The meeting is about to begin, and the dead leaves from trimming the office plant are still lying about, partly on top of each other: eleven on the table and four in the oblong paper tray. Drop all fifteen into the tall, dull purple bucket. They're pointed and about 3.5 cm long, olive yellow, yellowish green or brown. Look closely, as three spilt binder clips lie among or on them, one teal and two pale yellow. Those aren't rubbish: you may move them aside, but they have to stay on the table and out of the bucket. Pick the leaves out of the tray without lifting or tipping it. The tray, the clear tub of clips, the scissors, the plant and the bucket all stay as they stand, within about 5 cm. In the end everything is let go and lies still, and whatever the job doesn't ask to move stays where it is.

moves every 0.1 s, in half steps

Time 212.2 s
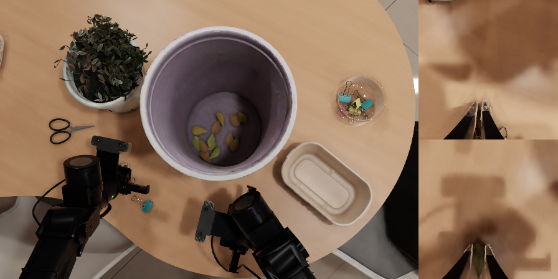C581 R489712233452587512526501597015 L433713264511588545597500477006

R507514495498500496486 L499512492494500501495
R505514494498502496486 L499512492
R504492495 L499492492
R501472496 L499472494
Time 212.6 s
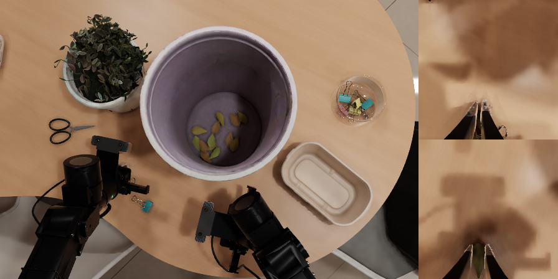C581 R489712232453587511526502597015 L433713263510590543597500477005

R504436495 L496436476
R500402503 L493402468
R501422506 L494422482
R500462503 L497466495
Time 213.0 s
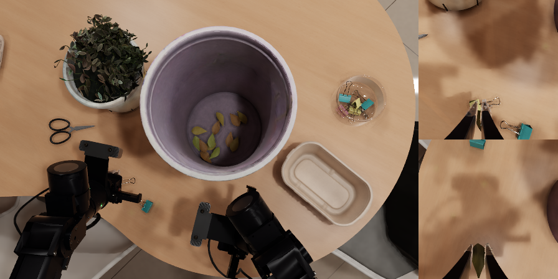C581 R489700232453588511526502597015 L433700259510590543597500478005

R503492500 L498494499
R500494503 L500494500
R499494504 L500494503
R499492504 L500494503
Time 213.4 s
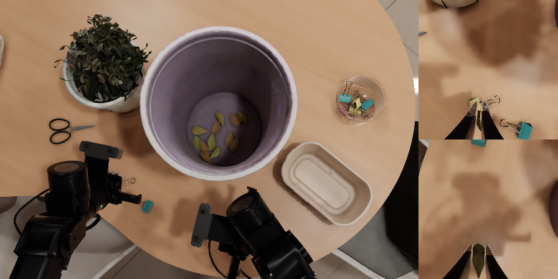C581 R489701232454588510526502597015 L433701259510590542597499478005

R499494504 L500494503
R499494504 L500494503
R499494504 L500494503
R499494504 L500494503
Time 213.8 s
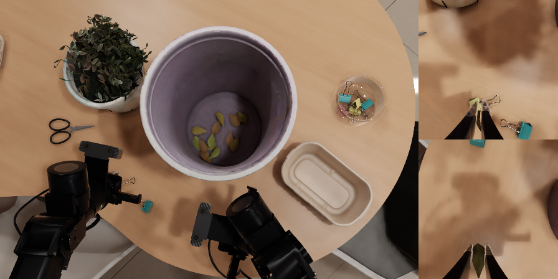C581 R489700232454588511526502597015 L432700259510590542597499478005

L500496503
L500496503
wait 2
R503468497505506507490 L502468501507504498497
R505438491507512514490 L504438501512508495497
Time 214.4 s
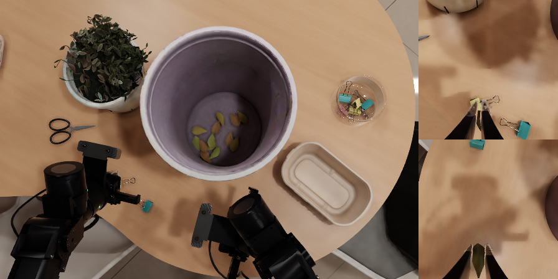C581 R490697232452587513528501596015 L433697259512589545597499476005

R509406495510516519490 L511408499516512493497
R511394499513518522490 L517398496514514493497
R517394504512518520490 L525396495512516492497
R521396512510518522490 L529400493512516492497
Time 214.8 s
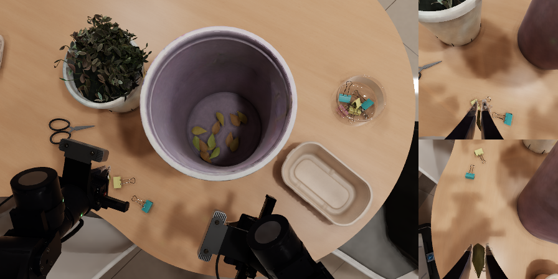C581 R492676232444578527539496592015 L436676260520582554595497468005

R525400523510520522490 L538404492511514493497
R526398532510518522490 L546404494511514493497
R527398543510518522490 L557408498512516492497
R527404549510518522490 L560412500512516492497
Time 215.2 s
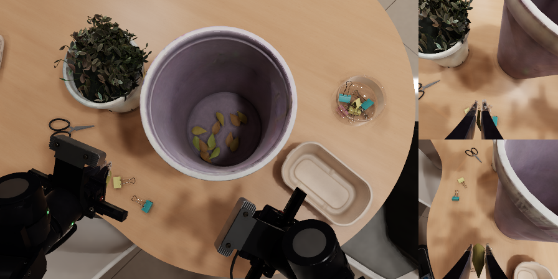C581 R498656241439568542552494585015 L444656261529575560591497460005

R525416557510518522490 L566420508514514493497
R523422566510516522490 L574426515512514492497
R515442572509514520490 L572454523508512494497
R509464570506512518490 L565470525505510494497
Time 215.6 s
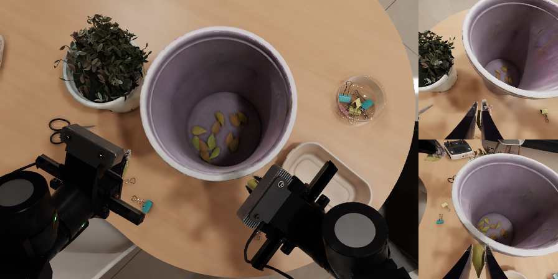C581 R503642254437556554563495578015 L457640265538566564587498451005

R504474564506510515490 L558480527504508495497
R500480568506510515490 L558486533505508494497
R496484567507510514490 L556494536505506494497
R494494560505508512490 L550502534504506495497
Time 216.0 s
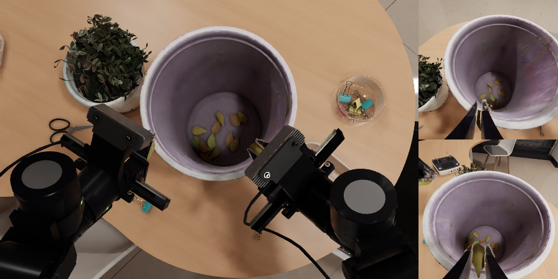C581 R503638266437548561569498573015 L468637271543562565584498446005

R495496550505506509490 L541502529504504495497
R495498543505506509490 L532504524505504497497
R495502535506506508490 L525506523505504497497
R494502529505506507490 L522506521
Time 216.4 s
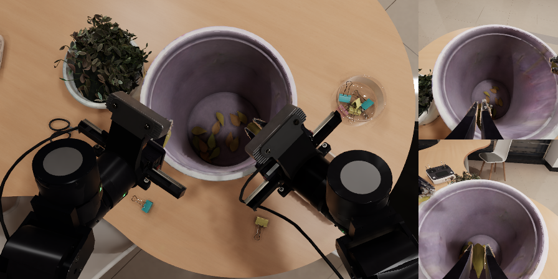C581 R503638273437543565572499570015 L473637275546559566583499444005

R495502525503506505490 L519506518503504497497
R496504523503504505490 L517508514
R496502520505504504490 L517508514501504498497
R497500519505504504490 L515506513
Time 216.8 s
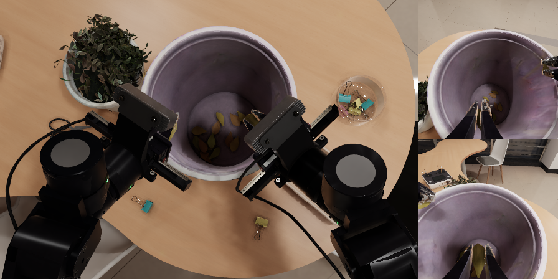C581 R502638277438541567573500568015 L475637278548557567582499442005

R497502519503506505524 L515508510503504497535
R496502517505506507524 L514510509503504497535
R497504513505504504518 L509508508504502498524
R496504507 L506500505504502498506
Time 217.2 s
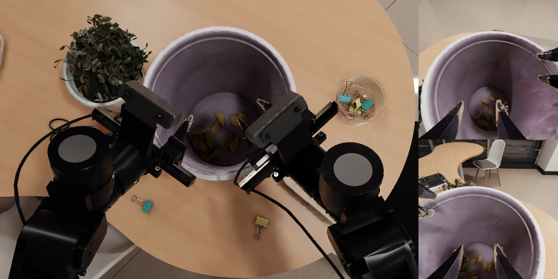C581 R502639279439538569575501566037 L477638279549556567581498441037

R497500503 L504500501
R497502503 L504496501
R497502503
hold
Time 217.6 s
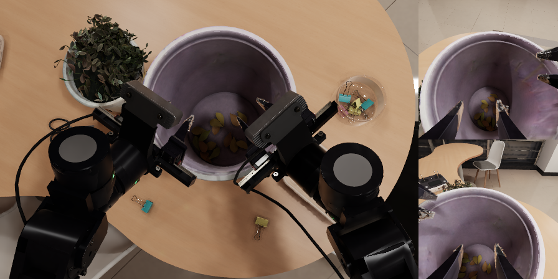C581 R502638279439538570575500566037 L477638279550556567581498441038

hold
hold
hold
R509502486494504498523 L482502477496494502523
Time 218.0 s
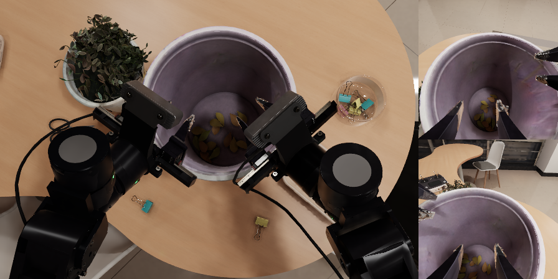C581 R502639279439538570576500565042 L477638278550556566581498441043

R519504474490508494523 L466506453492488504523
R525500464488510493512 L452504442493484505512
R526492459491508492500 L448500444496482502500
R526496459490508494500 L447506445495482503500
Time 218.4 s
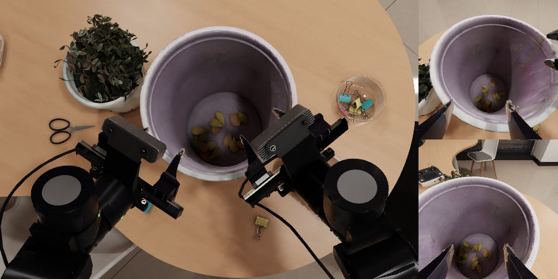C581 R506639273445545570579501561059 L470639266544560567585498447060

R519500471491506495500 L459508465495486503500
R519500471491506495500 L459510465495488503500
R524502465490506494500 L453516453493486502500
R528500461489508491500 L444516445492484504500
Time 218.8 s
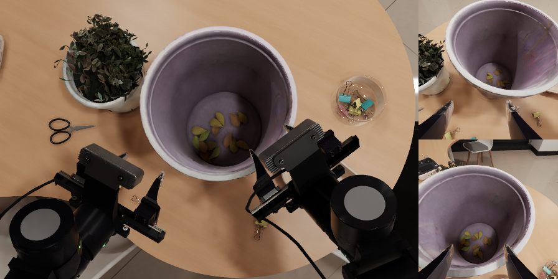C581 R510640267450551570582502558059 L462640258538563568588498453060

R520498470492506494500 L458508463496486502500
R527502458491506495500 L457514461493486502500
R537506443490506494500 L452520452490486502500
R547502435490508494500 L442520444492484504500
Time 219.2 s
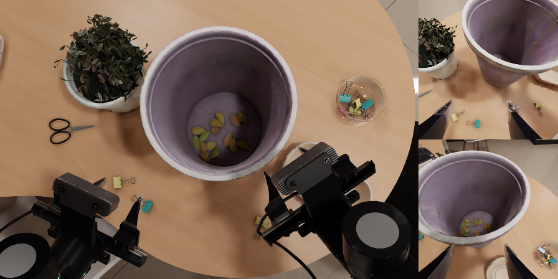C581 R515640258454557568584501555059 L454641249532565569591498459060

R537496453494506495500 L459516458492486504500
R537504453492506494500 L459520458492486504500
R540510442490508494500 L452526452489486504500
R545508436488508493500 L444524445489484504500
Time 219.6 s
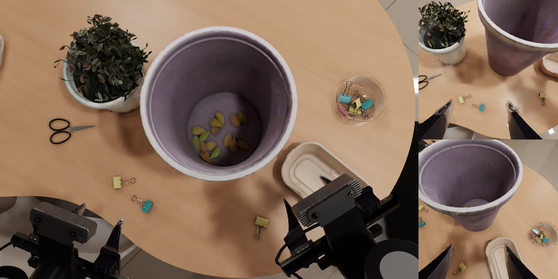C581 R522640248459562567586501551059 L446642240526567569594499466060

R534502453492506494500 L458520457492488504500
R531508460492506494500 L464524465492488504500
R528512463491506495500 L468526470490490502500
R527508465493504496500 L469524472490490502500
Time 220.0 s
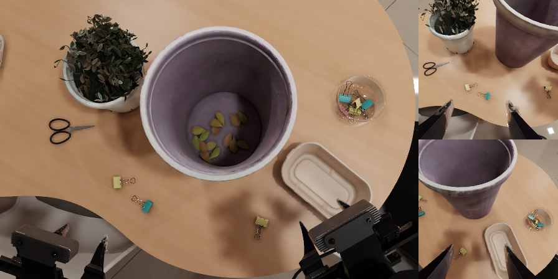C581 R527641240463566566588500548059 L440645233521569569596499471060

R522506471494504498500 L475522474493492502500
R518506476495504496500 L480520478493492502500
R517506480495504496500 L482518485493494502500
R514506483 L483516486493494502500
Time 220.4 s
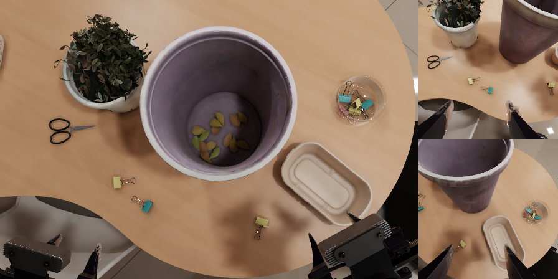C581 R530641236466567566589500546059 L437646230519570569597499474060

R513506485 L483516486494494501500
R513506485494502498500 L486516486494494501500
R511504483 L486518486493494502500
R509502486 L488516490493496502500
